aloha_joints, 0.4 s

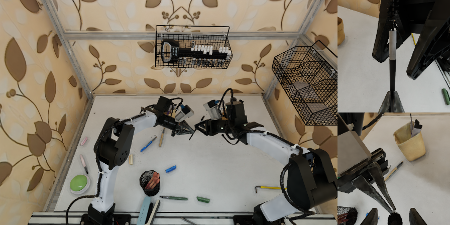R joints 17 88 57 -8 -36 8, 366 -86 181, 41 76 -51, 59 -65 -48, 39. L joints -27 122 90 -21 65 31, 360 -52 143, -20 -92 -35, -94 8 34, 5. Camera -141 44 857, 66 1 -75, 1 -100 -1
[-0.473, 2.134, 1.562, -0.373, 1.140, 0.539, 0.05, 0.301, 1.538, 1.003, -0.145, -0.633, 0.137, 0.42]

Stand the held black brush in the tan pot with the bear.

[-0.473, 2.134, 1.562, -0.373, 1.140, 0.539, 0.00, 0.313, 1.560, 1.041, -0.104, -0.598, 0.158, 0.27]
